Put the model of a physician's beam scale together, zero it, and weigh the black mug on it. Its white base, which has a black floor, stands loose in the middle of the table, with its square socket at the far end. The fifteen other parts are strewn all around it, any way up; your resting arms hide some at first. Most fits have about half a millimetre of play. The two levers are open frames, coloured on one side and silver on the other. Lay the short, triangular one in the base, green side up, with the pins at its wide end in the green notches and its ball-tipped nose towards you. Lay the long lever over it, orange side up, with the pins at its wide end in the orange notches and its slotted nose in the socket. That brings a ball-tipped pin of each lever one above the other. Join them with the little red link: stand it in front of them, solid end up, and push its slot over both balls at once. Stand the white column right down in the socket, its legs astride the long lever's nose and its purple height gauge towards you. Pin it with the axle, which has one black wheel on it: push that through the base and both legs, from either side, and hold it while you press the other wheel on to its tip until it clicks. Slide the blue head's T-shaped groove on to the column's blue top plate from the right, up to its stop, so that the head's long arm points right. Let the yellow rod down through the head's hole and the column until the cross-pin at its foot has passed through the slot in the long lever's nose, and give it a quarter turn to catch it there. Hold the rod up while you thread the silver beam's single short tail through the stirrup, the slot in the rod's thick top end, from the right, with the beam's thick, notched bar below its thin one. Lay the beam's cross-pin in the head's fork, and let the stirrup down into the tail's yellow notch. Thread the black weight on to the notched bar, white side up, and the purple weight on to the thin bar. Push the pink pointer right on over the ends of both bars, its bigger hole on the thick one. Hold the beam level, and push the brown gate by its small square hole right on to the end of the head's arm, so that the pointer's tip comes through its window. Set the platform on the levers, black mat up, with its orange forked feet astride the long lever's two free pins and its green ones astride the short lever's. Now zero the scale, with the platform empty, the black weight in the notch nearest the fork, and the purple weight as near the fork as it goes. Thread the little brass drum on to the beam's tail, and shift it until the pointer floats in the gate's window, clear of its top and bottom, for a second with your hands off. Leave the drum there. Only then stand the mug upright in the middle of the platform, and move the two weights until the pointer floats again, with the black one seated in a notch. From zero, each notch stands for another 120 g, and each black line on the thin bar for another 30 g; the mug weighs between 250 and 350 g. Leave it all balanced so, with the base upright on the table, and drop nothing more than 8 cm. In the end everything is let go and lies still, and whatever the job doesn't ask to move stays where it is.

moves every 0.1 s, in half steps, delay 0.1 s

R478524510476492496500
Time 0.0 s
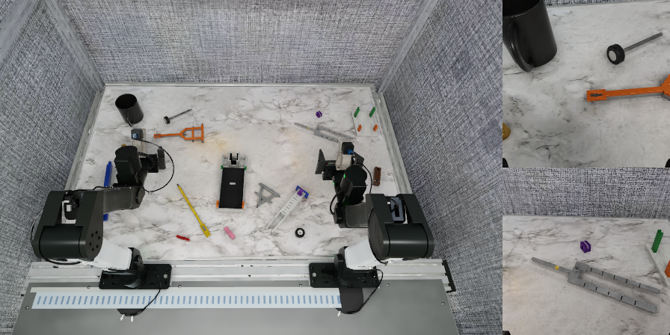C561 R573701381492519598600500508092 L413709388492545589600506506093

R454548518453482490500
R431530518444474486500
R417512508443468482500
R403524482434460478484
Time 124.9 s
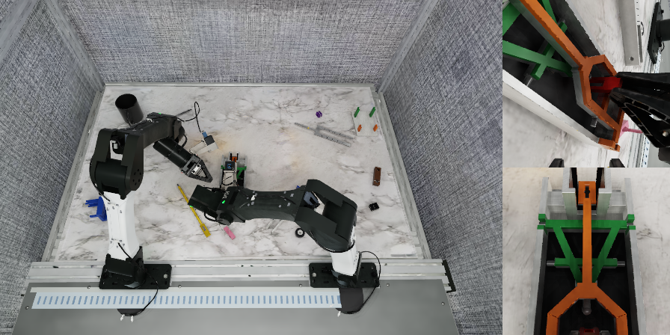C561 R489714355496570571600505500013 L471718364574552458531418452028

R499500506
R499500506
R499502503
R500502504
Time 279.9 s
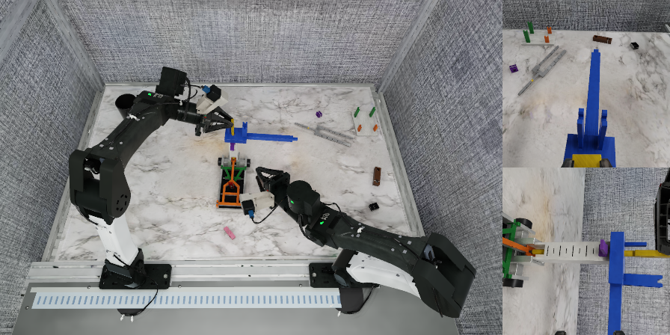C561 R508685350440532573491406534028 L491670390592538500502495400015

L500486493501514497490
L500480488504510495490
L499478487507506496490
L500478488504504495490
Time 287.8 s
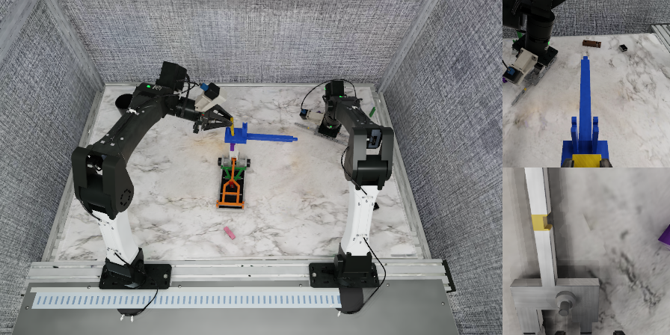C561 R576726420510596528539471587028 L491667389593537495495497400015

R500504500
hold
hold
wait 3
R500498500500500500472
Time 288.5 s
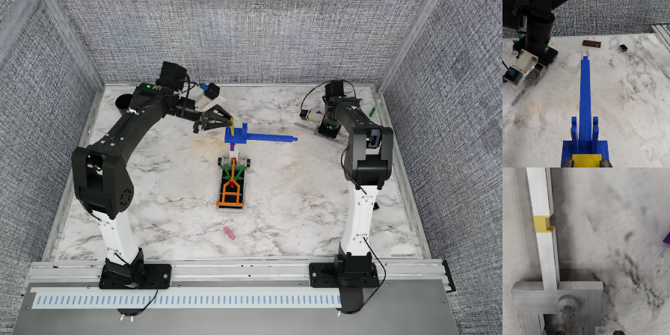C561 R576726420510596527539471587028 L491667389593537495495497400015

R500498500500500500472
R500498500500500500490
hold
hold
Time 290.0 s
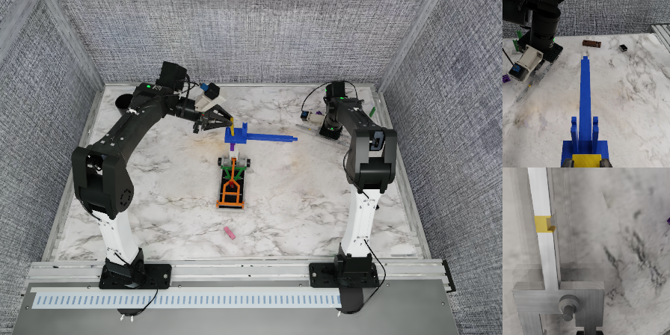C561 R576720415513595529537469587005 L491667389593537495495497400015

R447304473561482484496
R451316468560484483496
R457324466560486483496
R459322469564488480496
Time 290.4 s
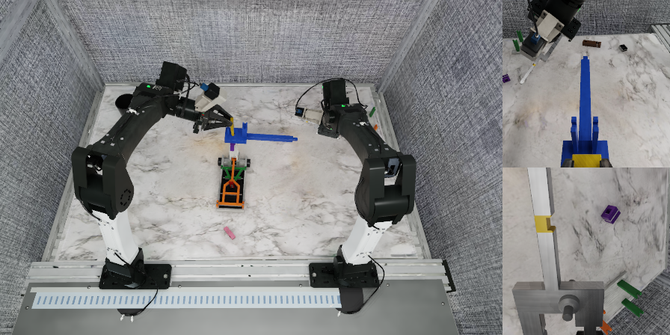C561 R567695406515584552525446580005 L491667389593537495495497400015

R452320462574486478496
R446318454583486477496
R436336430592482476496
R429344420599480477496
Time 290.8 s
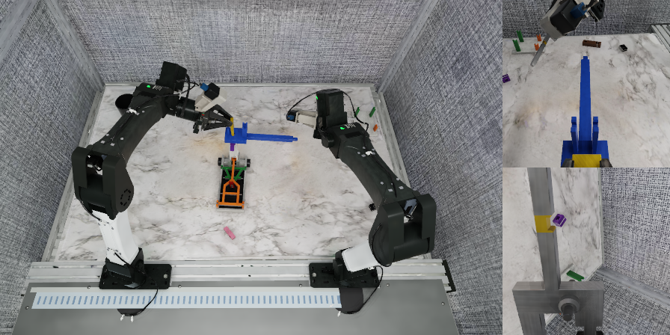C561 R558675396516563576509422563005 L491667389593537495495497400015

R427368409600480481496
R427378409597480485496
R438400440581486493496
R449416469567492500496
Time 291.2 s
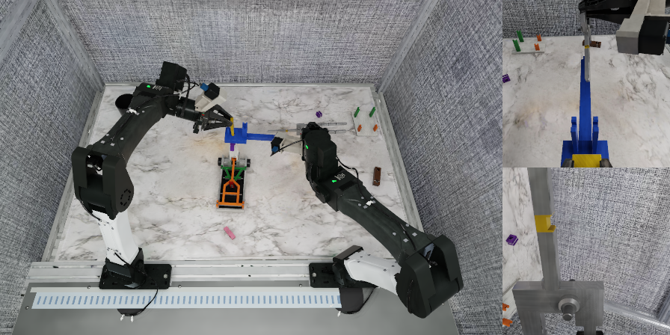C561 R543668380506530595487406531005 L491667389593537495495497400015

R466432506548500505496
R475456523533504507496
R486462519524504511496
R493456507522502512496
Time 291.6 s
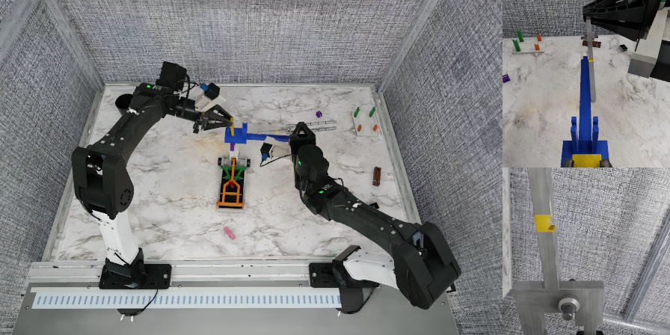C561 R537668381504516599481403517005 L491667389593537495495497400015

R498442497521502515496
R500444496521502515496
R500450493518500512496
R498452494518500512496
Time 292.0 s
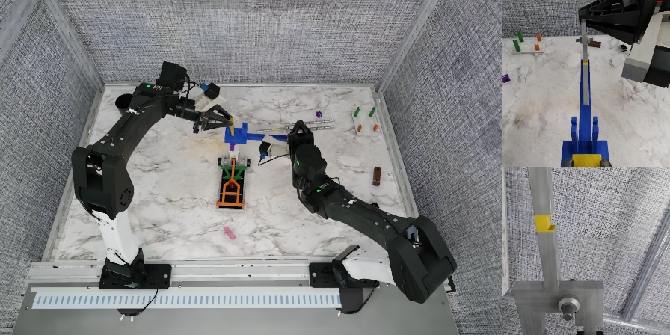C561 R537667382505514599481403514005 L491667389593537495495497400015

R498458494515500512496
R501464494511500510496
R502472496509500506496
R503482498505500504496
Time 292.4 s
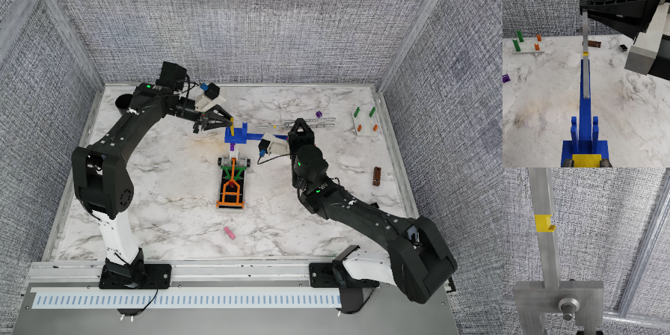C561 R536664381504509600485402509005 L491667389593537495495497400015

R500490500
hold
hold
hold
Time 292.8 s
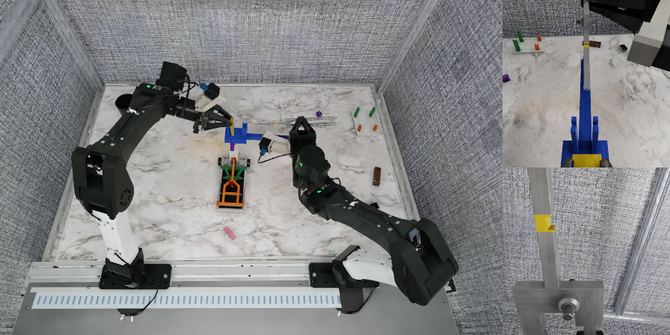C561 R536662381504507600486401507005 L491667389593537495495497400015

hold
R500504500
R500504500
R493506500
R487506501500502500496
R478508502
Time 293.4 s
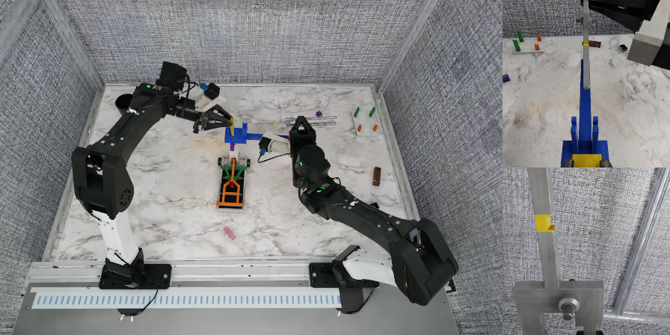C561 R536661381504507600487401507006 L491667389593537495495497400015

R472512504499500498496
R482512505
R491508504
R498506504
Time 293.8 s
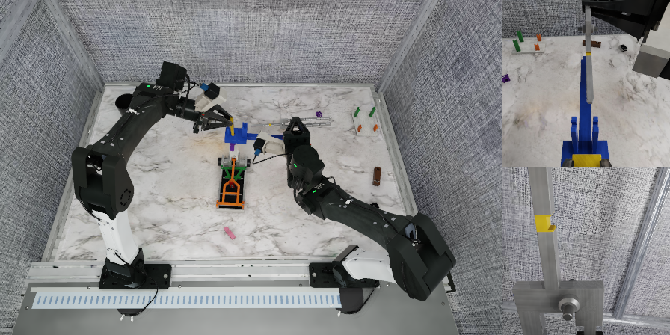C561 R533662381504507600486401507006 L491667389593537494495497400015

R498506504
R495506503
R495506503
R489506505
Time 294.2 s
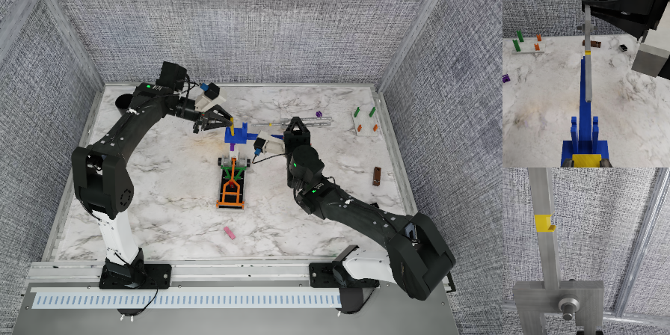C561 R533662381504507600486401507006 L491667389593537494495497400015

R485504503500502500496
R479502501
R479500501
R481502503
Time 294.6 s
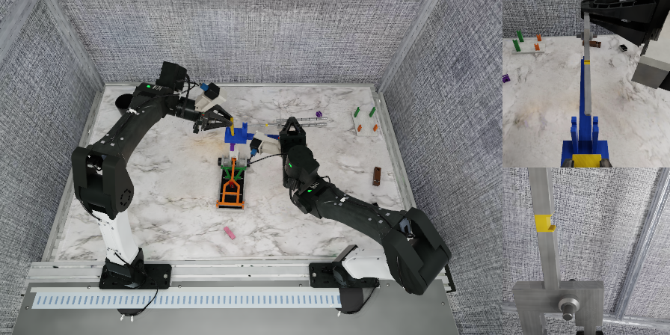C561 R530663381504507600486401508006 L491667389593537494495497400015

R481504503
R479504501
R479504501
R481502500
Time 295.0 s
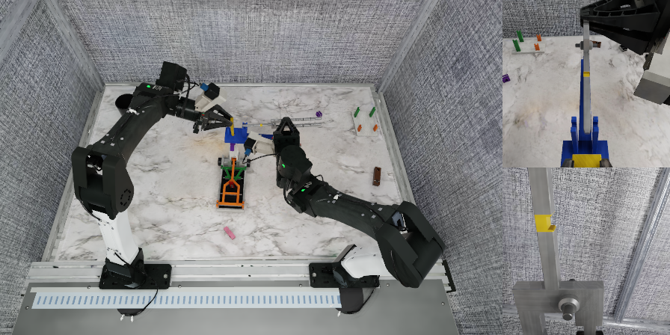C561 R526663381504507600486401508006 L491667389593537494495497400015

R484504501
R487504501
R489504502
R491504501
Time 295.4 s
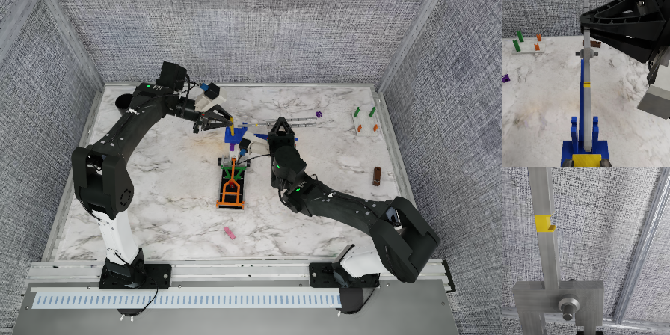C561 R523664382504507600486401507006 L491667389593537494495497400015

R494502502
R496502500
R496504500
R496504500
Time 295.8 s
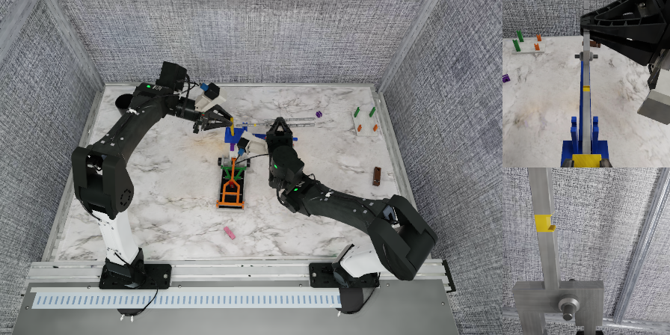C561 R522664382505506600487401507006 L491667389593537494495497400015

R496506500
R496504500
R496504500
R494504502
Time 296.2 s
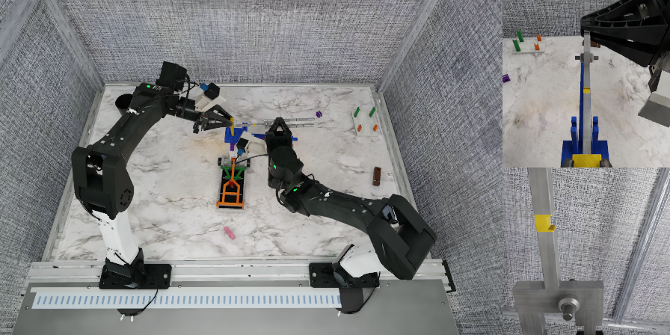C561 R521664381505506600487401507006 L491667389593537494495497400015

R497504502
R497504502
hold
hold
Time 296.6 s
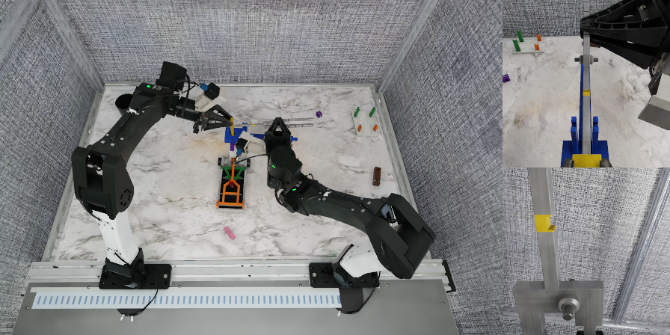C561 R521664382505506600486401507006 L491667389593537494495497400015

hold
hold
R500502500
R499502498
hold
R499504498
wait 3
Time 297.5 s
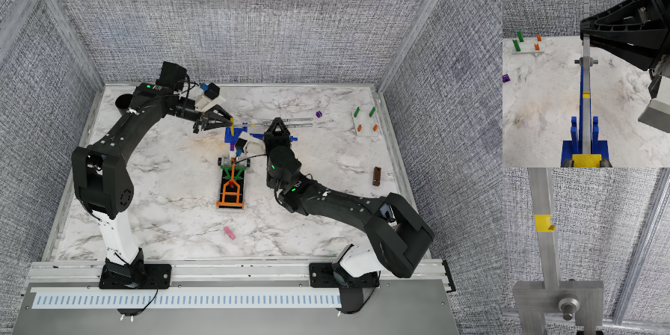C561 R521664382505507600486401507006 L491667389593537494495497400015

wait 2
R499504498
R497504499
R497504499
R498504501
R498502501
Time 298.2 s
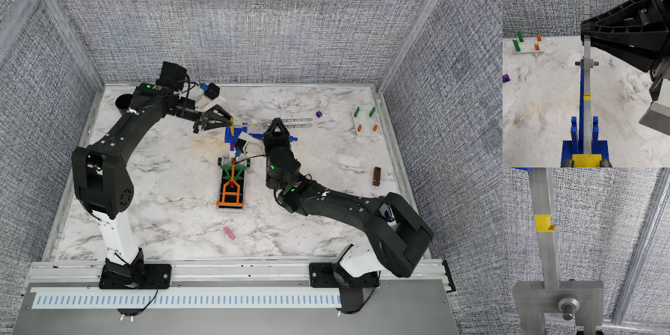C561 R520665382505507600486401507006 L491667389593537494495497400015

R496502500
R496500500
R496498500
R497496502
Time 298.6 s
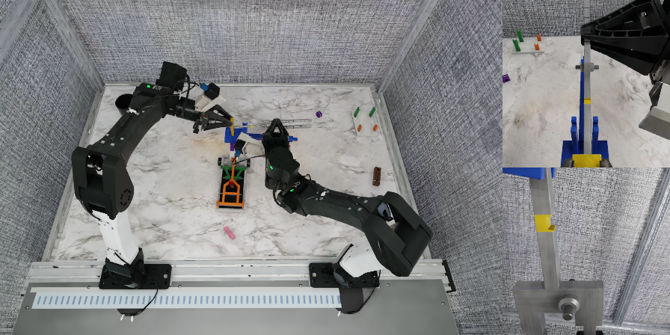C561 R520665382505507600486401508006 L491667389593537494495497400015

R496496500
R496496500
R494494502
R494496502
R494494502
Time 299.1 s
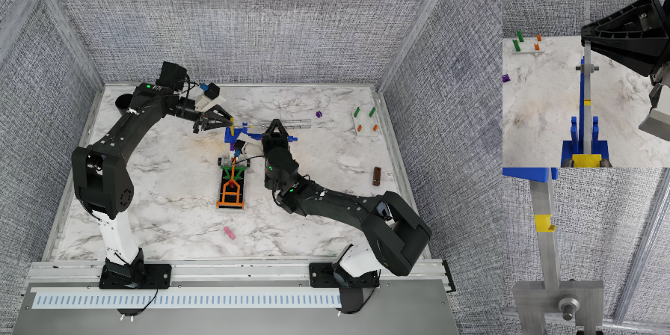C561 R520666381505507600486401508006 L491667389593537494495497400015

R494494502
R489496502
R487496501
R487500501
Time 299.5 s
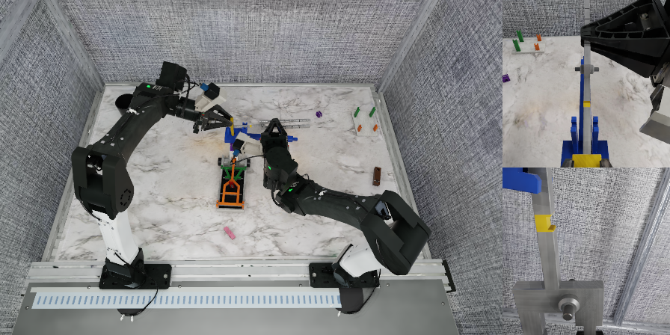C561 R518665382505507600486401507006 L491667389593537494495497400015

R487500501
R485500503
R484500501
R491498501
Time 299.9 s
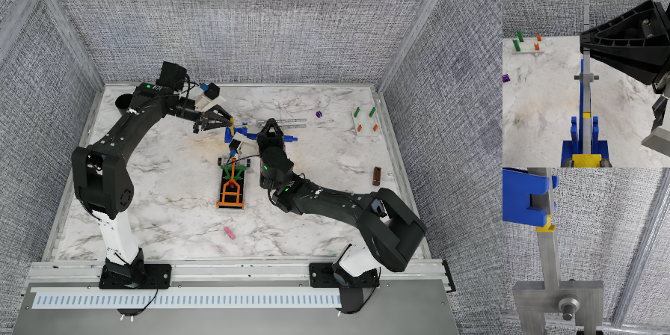C561 R516666382505507600486401508006 L491667389593537494495497400015

R497498499
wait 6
R494498502
R489498502
R487500501
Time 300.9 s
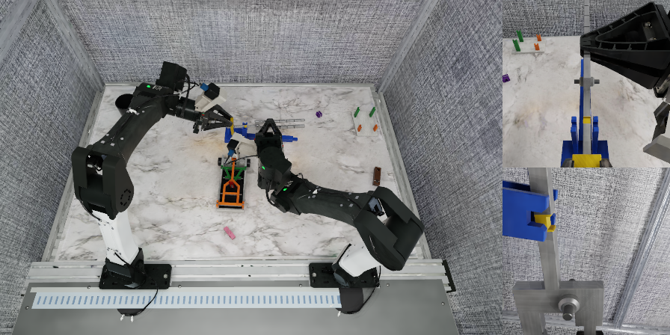C561 R515666382505507600486401507006 L491667389593537494495497400015

R487502501
R487504501
R485504503
R487502501
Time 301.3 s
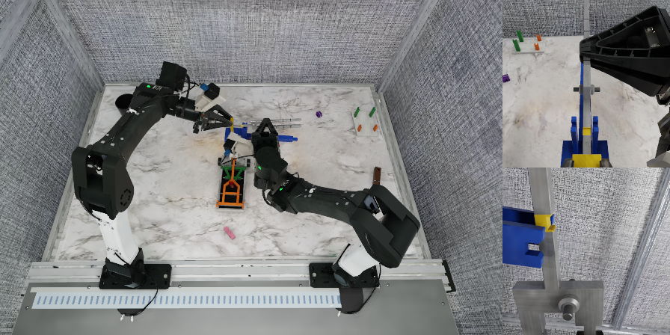C561 R512666382505507600486401507006 L491667389593537494495497400015

R487502501
R487502501
R487504501
R489506502
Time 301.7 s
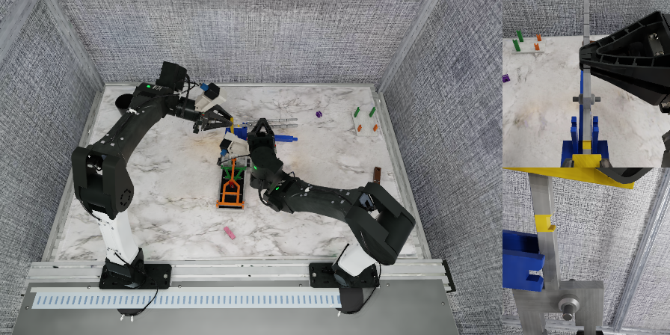C561 R510666382505506600486401507006 L491667389593537494495497400015

R489504502497500499496
R492504503
R494504502
R497508502
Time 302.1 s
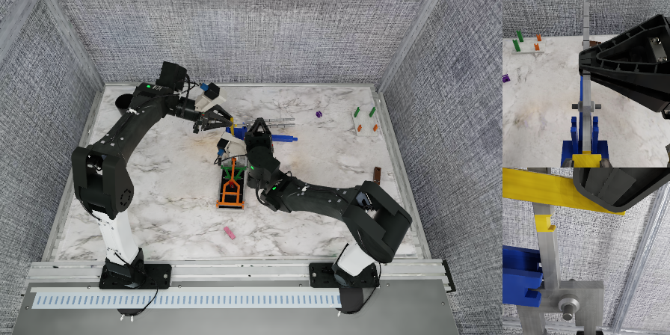C561 R508665382505506600486401507006 L491667389593537494495497400015

R497508502
R497508502
R497508502
R497510502
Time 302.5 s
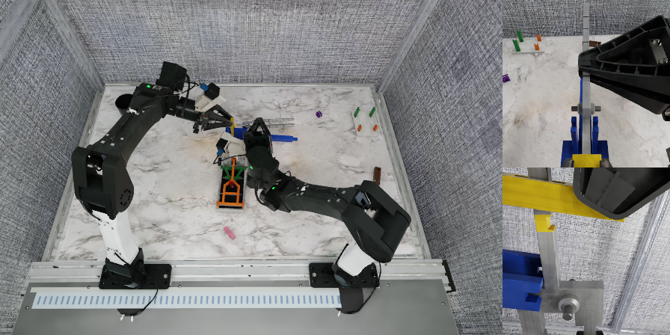C561 R508666382505506600486401507006 L491667389593537494495497400015

R498510501
R498510501
R498508501
R498508501
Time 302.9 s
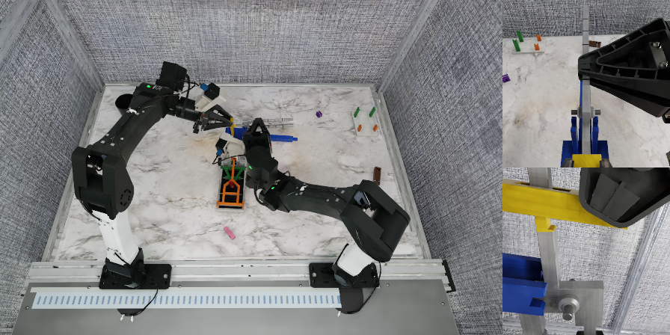C561 R507666383504507600486401507006 L491667389593537494495497400015

R498506501
R498506501
R498506501
R497506502
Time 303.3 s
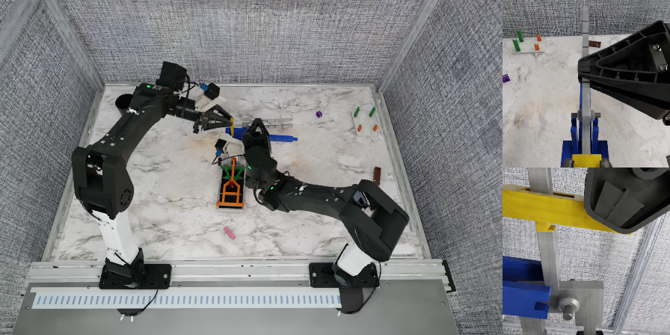C561 R507666383504507600486401508006 L491667389593537494495497400015

R498506501
R497504502
hold
hold
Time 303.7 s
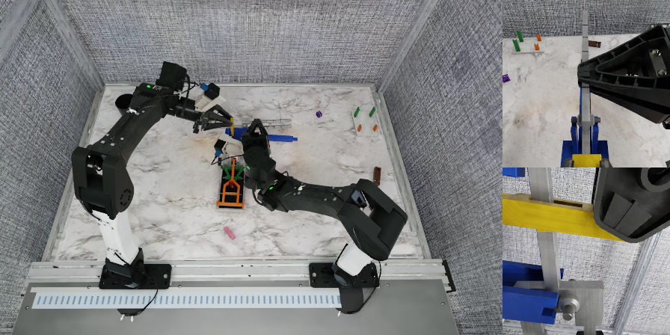C561 R506667383504508600486401508006 L491667389593537494495497400015

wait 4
R500502500
hold
R500504500501500502496
R503504501502500503496
R502506499502500506496
R502506499503500508496
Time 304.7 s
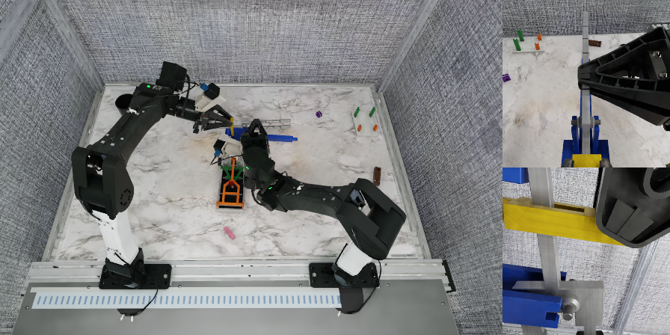C561 R506668383505508600486401508006 L491667389593537495495497400015

R502508499502500511496
R502508499502500511496
R502508496500500512496
R502510496500498512496
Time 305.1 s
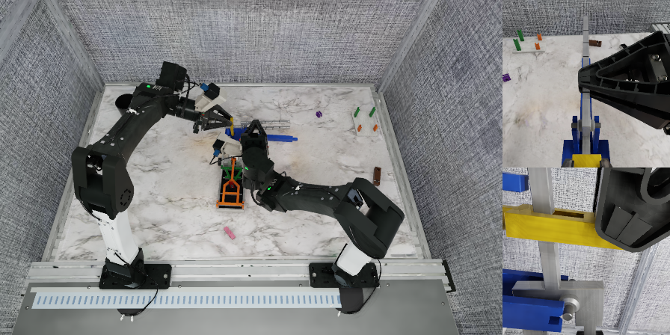C561 R505668383504507600490401508006 L491667389593537495495497400015

R503512498501498513496
R503512498501498513496
R503514498503498512496
R505514497502498511496
